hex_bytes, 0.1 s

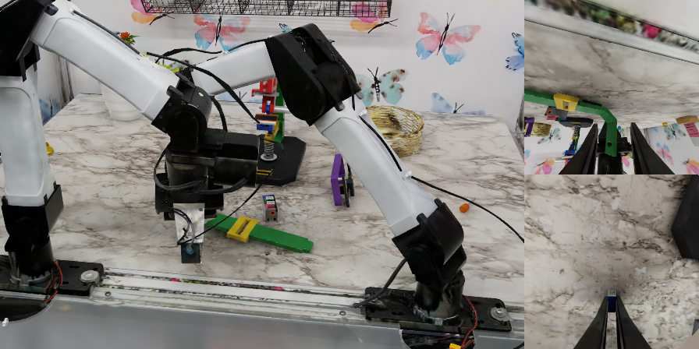R -125 598 1026, -1 97 26, 100 0 5, 10. L -116 549 855, -6 87 50, -99 -1 -10, 38. Camera 617, 0 48 88, 100 0 0

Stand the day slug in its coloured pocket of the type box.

818807795800800800FFF80080080080080080096F
